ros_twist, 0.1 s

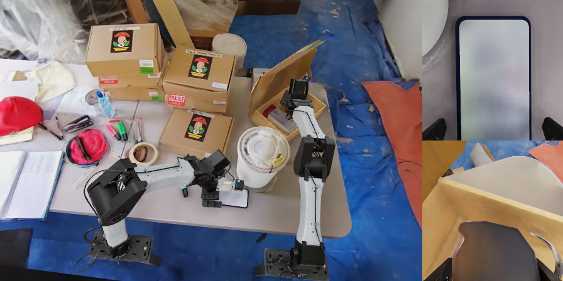R 679 -344 47, 69 -31 -65, -41 -91 -1, 74. L 212 -27 28, -2 -41 -91, -100 5 0, 94. Camera -81 -5 916, 50 3 -86, 9 -100 2

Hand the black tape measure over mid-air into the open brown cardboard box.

right_twist: {linear: {x: 0.000, y: 0.001, z: -0.026}, angular: {x: 0.00, y: 0.00, z: 0.00}}
right_gripper: {position: 0.061}
left_twist: {linear: {x: 0.002, y: 0.000, z: -0.020}, angular: {x: 0.00, y: 0.00, z: 0.00}}
left_gripper: {position: 0.095}
